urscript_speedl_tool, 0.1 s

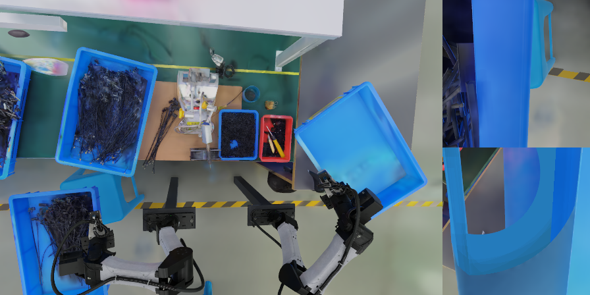R 538 858 -219, 19 90 40, 74 -40 55, 10. L -314 989 -401, -24 96 13, 97 23 8, 11. Camera 1099, 15 98 -10, 99 -15 0

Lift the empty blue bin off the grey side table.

speedl(in_tool([0.047, -0.025, -0.004, 0.03, 0.12, -0.37]), a=5) # right
rq_move(255) # right
speedl(in_tool([0.069, 0.019, -0.101, -0.02, 0.01, 0.10]), a=5) # left
rq_move(255) # left
